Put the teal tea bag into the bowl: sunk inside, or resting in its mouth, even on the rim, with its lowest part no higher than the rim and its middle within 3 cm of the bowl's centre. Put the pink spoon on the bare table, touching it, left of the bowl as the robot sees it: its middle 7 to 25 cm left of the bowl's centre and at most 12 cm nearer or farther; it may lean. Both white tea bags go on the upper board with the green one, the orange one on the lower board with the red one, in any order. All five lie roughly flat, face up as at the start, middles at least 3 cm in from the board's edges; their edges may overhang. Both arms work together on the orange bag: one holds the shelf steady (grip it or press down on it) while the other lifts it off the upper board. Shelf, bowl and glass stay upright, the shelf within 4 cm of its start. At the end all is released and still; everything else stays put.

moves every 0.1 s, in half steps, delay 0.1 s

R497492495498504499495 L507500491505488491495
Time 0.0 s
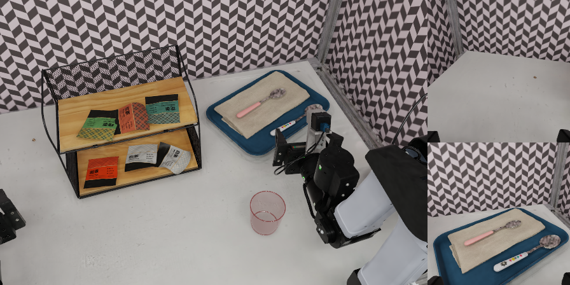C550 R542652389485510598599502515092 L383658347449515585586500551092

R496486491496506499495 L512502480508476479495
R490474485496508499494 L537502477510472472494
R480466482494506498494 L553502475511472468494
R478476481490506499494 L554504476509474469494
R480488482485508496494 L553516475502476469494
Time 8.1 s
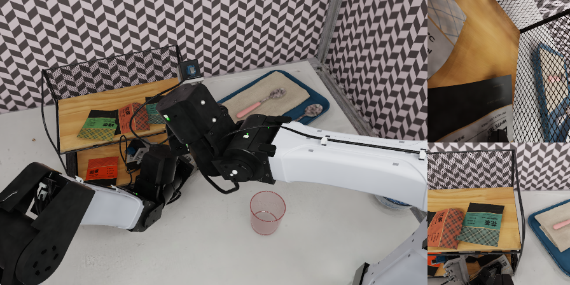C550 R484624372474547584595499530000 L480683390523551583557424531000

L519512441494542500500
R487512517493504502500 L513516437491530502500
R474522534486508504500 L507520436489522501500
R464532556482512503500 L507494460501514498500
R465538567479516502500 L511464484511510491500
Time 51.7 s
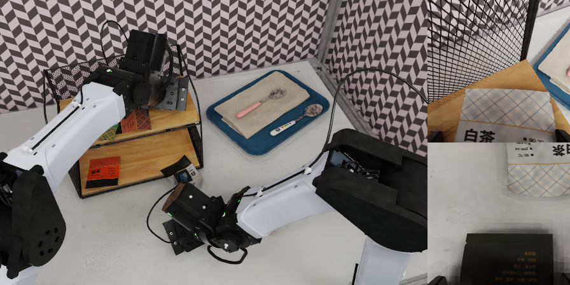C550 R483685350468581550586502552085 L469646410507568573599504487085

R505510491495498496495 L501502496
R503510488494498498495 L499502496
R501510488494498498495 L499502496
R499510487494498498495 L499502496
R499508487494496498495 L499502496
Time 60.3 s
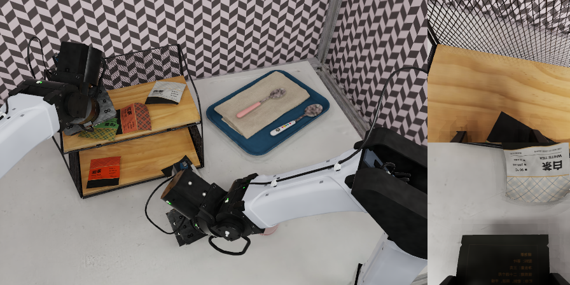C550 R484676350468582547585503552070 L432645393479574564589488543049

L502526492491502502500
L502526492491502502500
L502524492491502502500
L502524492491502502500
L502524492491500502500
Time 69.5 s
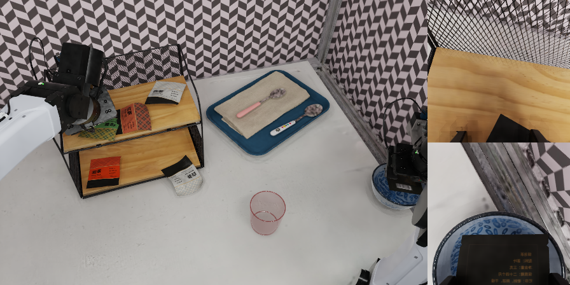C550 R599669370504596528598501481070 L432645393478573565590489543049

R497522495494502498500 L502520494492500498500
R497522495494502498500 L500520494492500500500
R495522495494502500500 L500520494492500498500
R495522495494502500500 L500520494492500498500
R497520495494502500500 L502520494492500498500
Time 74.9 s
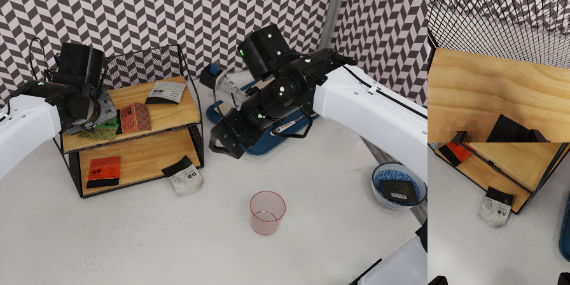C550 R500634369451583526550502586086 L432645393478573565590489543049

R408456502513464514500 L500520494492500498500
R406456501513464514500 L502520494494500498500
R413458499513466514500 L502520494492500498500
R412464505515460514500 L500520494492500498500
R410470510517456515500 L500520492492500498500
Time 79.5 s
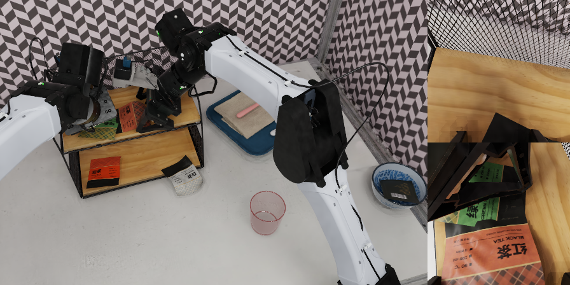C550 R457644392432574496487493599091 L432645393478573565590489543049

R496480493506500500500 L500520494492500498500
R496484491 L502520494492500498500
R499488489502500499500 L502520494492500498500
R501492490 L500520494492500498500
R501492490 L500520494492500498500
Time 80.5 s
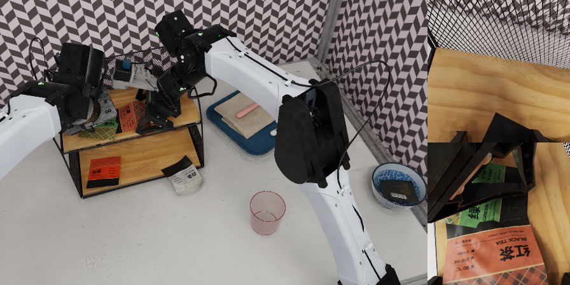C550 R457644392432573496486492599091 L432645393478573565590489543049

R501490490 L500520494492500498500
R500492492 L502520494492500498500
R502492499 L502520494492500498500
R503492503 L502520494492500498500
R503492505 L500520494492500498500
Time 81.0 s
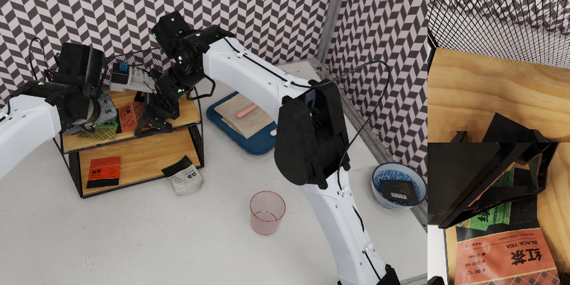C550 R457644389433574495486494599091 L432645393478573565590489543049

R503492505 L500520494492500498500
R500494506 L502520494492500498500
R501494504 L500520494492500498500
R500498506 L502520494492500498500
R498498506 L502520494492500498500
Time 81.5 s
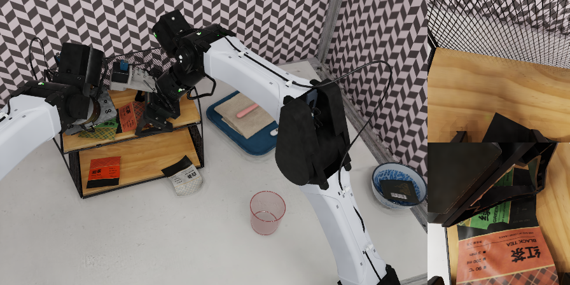C550 R457644390433574496486493599091 L432645393478573565590489543049

R499498504 L502520494492500498500
R499498504 L500520494492500498500
R499498504 L502520494492500498500
R497498503 L502520494492500498500
L502520494492500498500
L502520494492500498500
R499498502502500501495 L500520494492500498500
R499498502500500500495 L502520494492500498500
R500500500500500500494 L502520494492500498500
R500500500500500500494 L500520494492500498500
R500500500500500500494 L502520494492500498500
R500500500500500500494 L502520494492500498500
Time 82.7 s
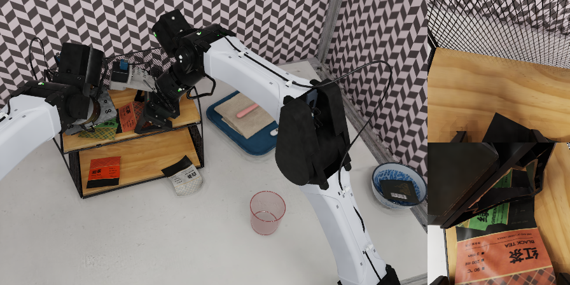C550 R457643390433574496486492599082 L432645393478573565590489543049

R500500500500500500494 L500520494492500498500
R500500500500500500494 L502520494492500498500
R500500500500500500494 L502520494492500498500
R500498500500500500494 L500520494492500498500
R500500500500500500494 L500520494492500498500
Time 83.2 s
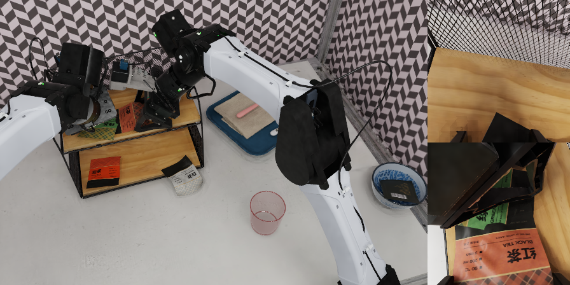C550 R457643390433574496486492599073 L432645393478573565590489543049

R500500500500500500495 L502520494492500498500
R500500500500500500495 L500520494492500498500
R500500500500500500507 L500520494492500498500
L502520494492500498500
L500520494492500498500
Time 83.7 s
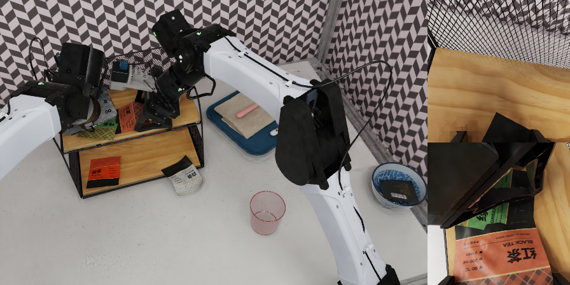C550 R457643390433574496486492599072 L432645393478573565590489543049

L500520494492500498500
L502520494492500498500
L500520494492500498500
L500520494492500498500
L502520494492500498500
L502520494492500498500
L500520494492500498500
L500520494492500498500
L502520494492500498500
L502520494492500498500
L500520494492500498500
L502520494492500498500
R498488499499498504500 L502520494492500498500
R497474497497498510500 L502520494492500498500
R498464499497496512500 L502520494492500498500
R501460498496496513500 L500520494492500498500
R506454500496498513500 L500520494492500498500
R508452500496498513500 L502520494492500498500
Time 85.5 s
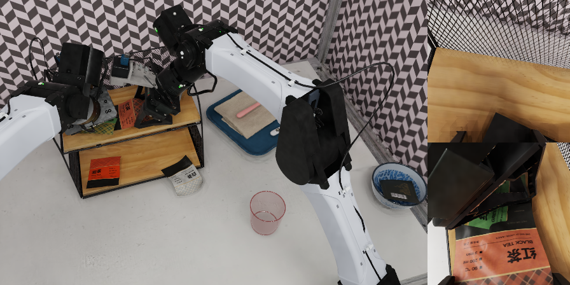C550 R457641390432573496486492599072 L432645393478573565590489543049

R514450502499500512500 L502520494492500498500
R520446501499502510500 L502520494492500498500
R524440503503506511500 L500520492492500498500
R526432503504508514500 L500520492492500498500
R532424505507520512500 L500520492492500500500
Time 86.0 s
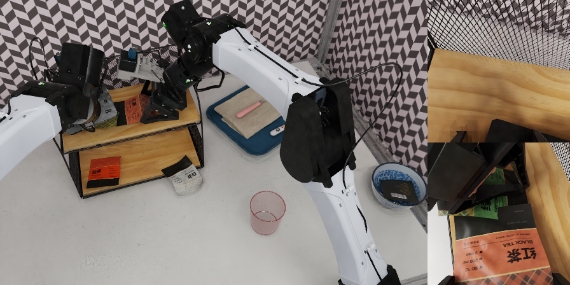C550 R461638391432573496489495599072 L432645394478573565590489543049

R535420510511530511500 L499520489492502500500
R528430506511526511500 L499520489492502500500
R521458500507518506500 L499520489492502500500
R513494499500510500500 L499520489492502500500
R511522497493506496500 L499520489492502500500
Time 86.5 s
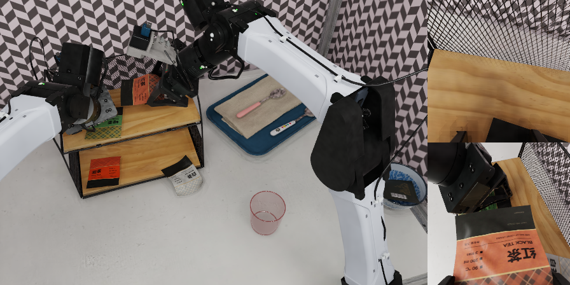C550 R467624389427568509501488599072 L433645394478572565589488543049

R512526493493506494500 L499520489492502500500
R513518489493504494500 L499520489492502500500
R516506488497504497500 L499520489492502500500
R511500491 L499520489492502500500
R510502493 L499520489492502500500
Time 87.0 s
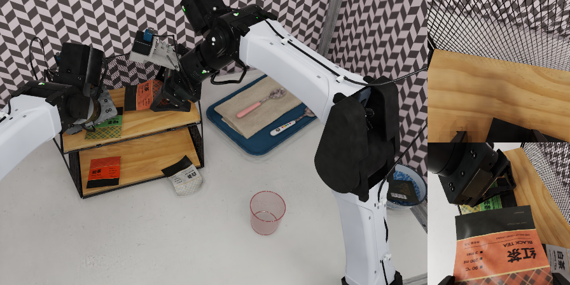C550 R469626388429570508502491600072 L433645394478572565590488543049

R504506499 L499520489492502500500
R504510501 L499520489492500500500
R504510501 L499520489492500500500
R504510501 L499520489492500500500
R504508501 L499520489492502500500
R502504501 L499520489492502500500
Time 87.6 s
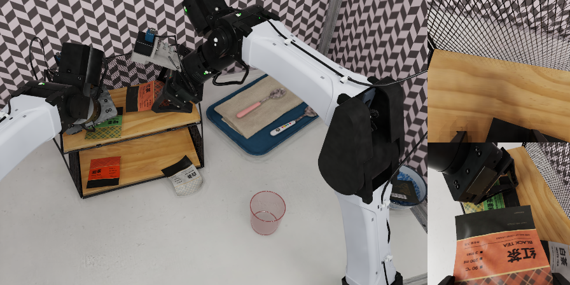C550 R469627387429570508503492600072 L433645394478572565590488543049

L499520489492502500500
L499520489492500500500
L499520489492500500500
L499520489492500500500
L499520489492502500500
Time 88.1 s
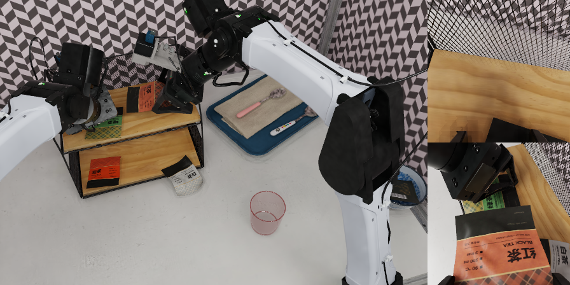C550 R469627387430571508503492600072 L433645394478572565590488543049

L499520489492502500500
L499520489492500500500
L499520489492500500500
R497486510508512508500 L499520489492500500500
R492470521516522517500 L499520489492502500500
R500464508519534522500 L499520489492502500500
R505454497522540525500 L499520489492500500500
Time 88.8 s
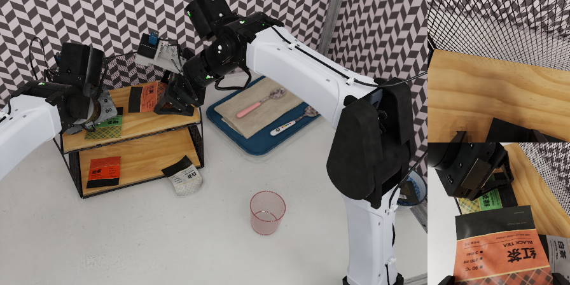C550 R471627387429569514510490599072 L433645394478572565590488543049

R516462473518546524500 L499520489492500500500
R518468459516550523500 L499520489492500500500
R523480454513550520500 L499520489492502500500
R529488456509550519500 L499520489492502500500
R522490473508542515500 L499520489492500500500
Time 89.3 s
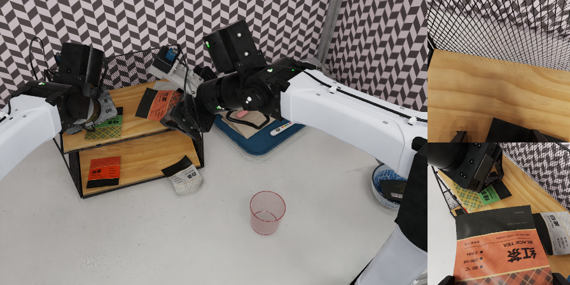C550 R477625376430560538536485592072 L433645394478572565590488543049

R519492478508538515500 L499520489492500500500
R514492479508536515500 L499520489492500500500
R512494487510542515500 L499520489492502500500
R509488498512548518500 L499520489492502500500
R505484512515556521500 L499520489492502500500
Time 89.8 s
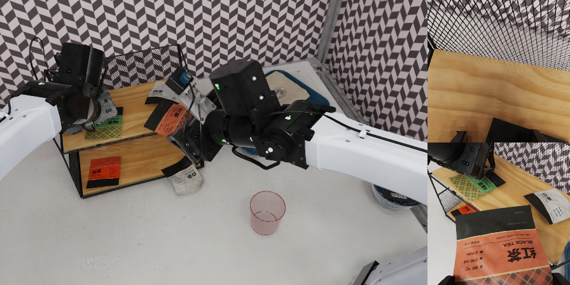C550 R482626367435554554555485582072 L433645394478572565590488543049

R510486517514560523500 L499520489492500500500
R510488515514560523500 L499520489492500500500
R513486514516562523500 L499520489492500500500
R506488508514554523500 L499520489492502500500
R499494504513548520500 L499520489492502500500
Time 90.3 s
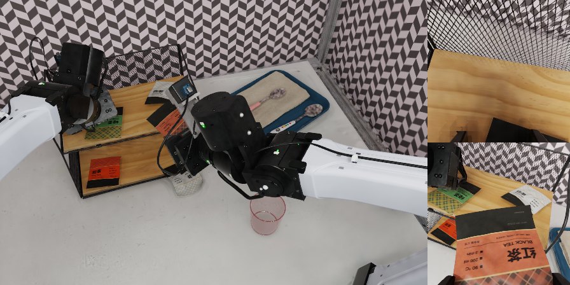C550 R482626365450544574578487561072 L433645394478572565590488543049

R482510505514546525500 L499520489492500500500
R469526506513548528500 L499520489492500500500
R461550499510546524500 L499520489492500500500
R462560496509544519500 L499520489492502500500
R467560493508540517500 L499520489492502500500
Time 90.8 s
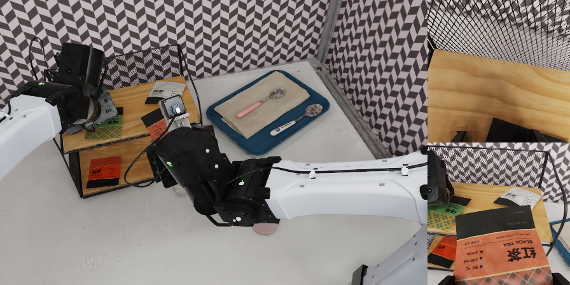C550 R476631363464535587591494540072 L433645394478572565590488543049

R465558490508538515500 L499520489492500500500
R462556487511538513500 L499520489492500500500
R456556486511536513500 L499520489492500500500
R470536490509528511500 L499520489492502500500
R472538490509528513500 L499520489492502500500
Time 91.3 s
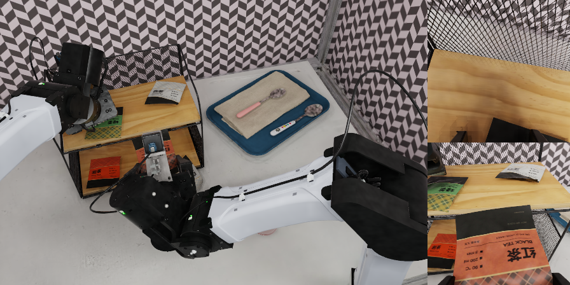C550 R468646360479532592597497524072 L433645394478572565590488543049

R468542489511530513500 L499520489492500500500
R453562481511534513500 L499520489492500500500
R450578478508526502500 L499520489492500500500
R453580481507522496500 L499520489492500500500
R459572484507518490500 L499520489492502500500
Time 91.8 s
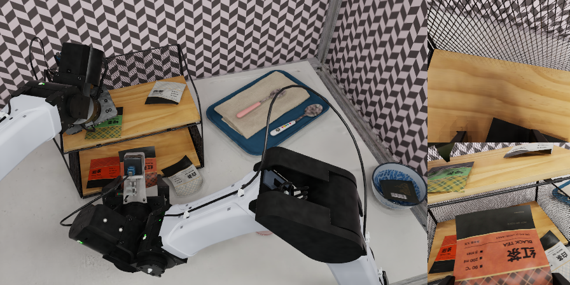C550 R458656358489528595599506510072 L433645394478572565590488543049

R462560504508512492500 L499520489492502500500
R467550514508504494500 L499520489492502500500
R475542522507502496500 L499520489492500500500
R473532522507500498500 L499520489492500500500
R488534520506502493500 L499520489492500500500
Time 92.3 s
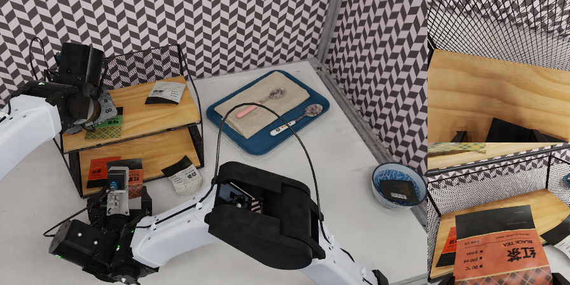C550 R450664359491527596599508507072 L433645394478572565590488543049

R498534516503502488500 L499520489492500500500
R504536509502502486500 L499520489492502500500
R506540508500502484500 L499520489492502500500
R510546507499502481500 L499520489492502500500
R513548506500504479500 L499520489492500500500
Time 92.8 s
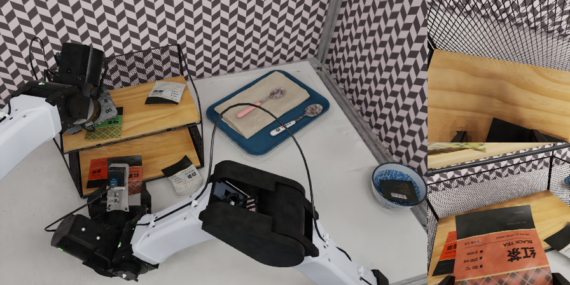C550 R450665361492526596600508506072 L433645394478572565590489543049

R513548506500504479500 L499520489492500500500
R512548503500502479500 L499520489492500500500
R510540503501502482500 L499520489492500500500
R508534502500502484500 L499520489492500500500
R506534500500502485500 L499520489492502500500
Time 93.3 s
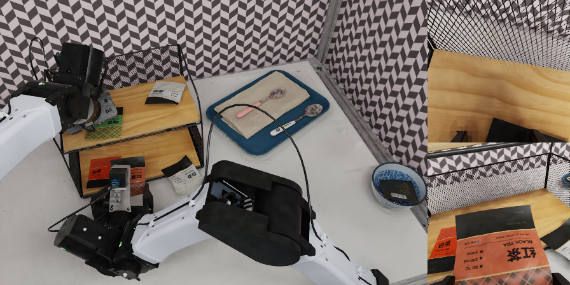C550 R451668362494527596600505505072 L433645394478572565590489543049

R506534500500502485500 L499520489492502500500
R506534500500502485500 L499520489492500500500
R506528502501502488500 L499520489492500500500
R504512501502502492500 L499520489492500500500
L499520489492502500500
R499490502 L499520489492502500500
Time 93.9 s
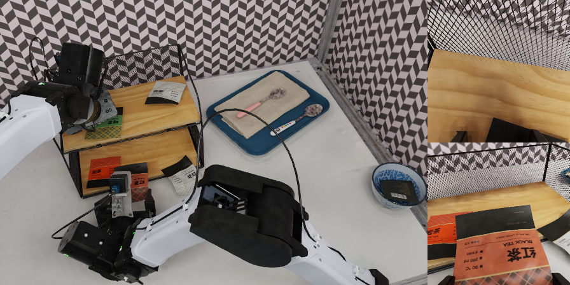C550 R452673362496528596600498505072 L433645394478572565590489543049

R499492502 L499520489492500500500
R502496501 L499520489492500500500
L499520489492500500500
L499520489492502500500
L499520489492502500500
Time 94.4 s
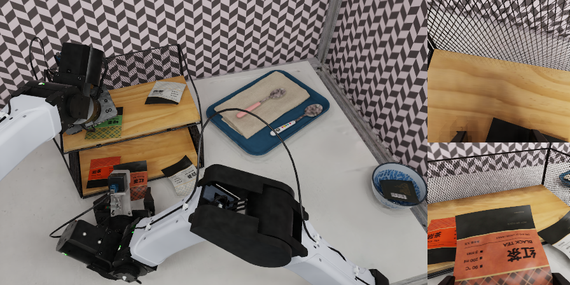C550 R451672362497527596600498504072 L433645394478572565590489543049

L499520489492500500500
R486496519500496506500 L499520489492500500500
R473490538501492511500 L499520489492500500500
R477498560502492509500 L499520489492502500500
R483512568498492506500 L499520489492502500500
R485516548497492503500 L499520489492500500500
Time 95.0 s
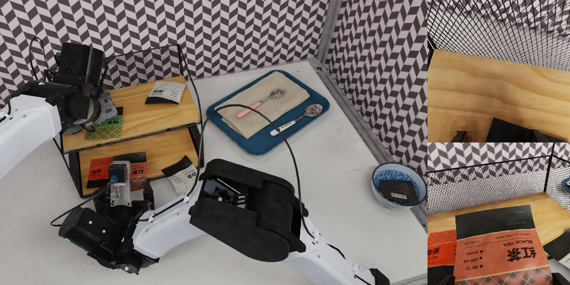C550 R451671369497524597600500503072 L433645394478572565590489543049

R485518537498492501500 L499520489492500500500
R483516531497492503500 L499520489492500500500
R482514528496492505500 L499520489492500500500
R481514524496492505500 L499520489492502500500
R485514525496492505500 L499520489492502500500
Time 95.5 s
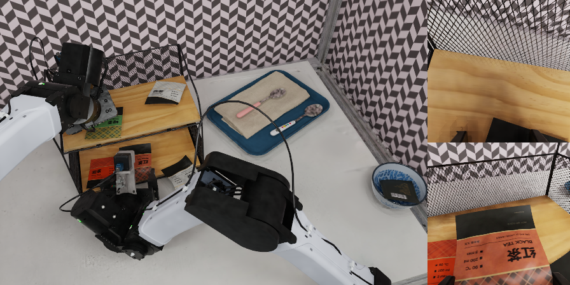C550 R452674377499525597600497502072 L433645394478572565590489543049

R484512520496492505500 L499520489492500500500
R482510512496492505500 L499520489492500500500
R483510510496492507500 L499520489492500500500
R485510510496494507500 L499520489492500500500
R488514513496494505500 L499520489492502500500
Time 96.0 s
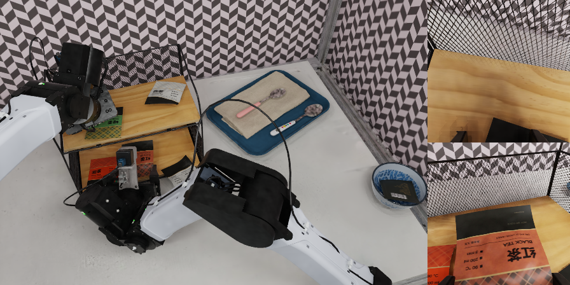C550 R452676381499525597600496502072 L433645394478572565590489543049

R488514513496496505500 L499520489492502500500
R487512509496494505500 L499520489492500500500
R484506504496494505500 L499520489492500500500
R485504500496492505500 L499520489492500500500
R485504500496492505500 L499520489492500500500
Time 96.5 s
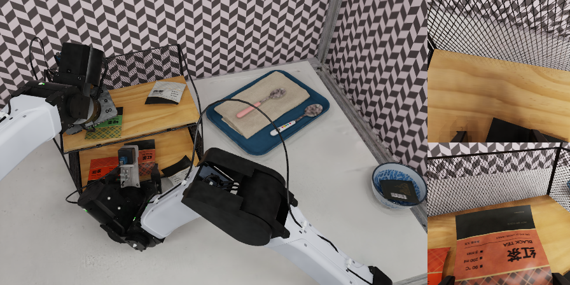C550 R453677383500526597600495501072 L433645394478572565590489543049

R485506500496492505500 L499520489492500500500
R488504499498494506500 L499520489492502500500
R492504500 L499520489492502500500
R496502501 L499520489492500500500
L499520489492500500500
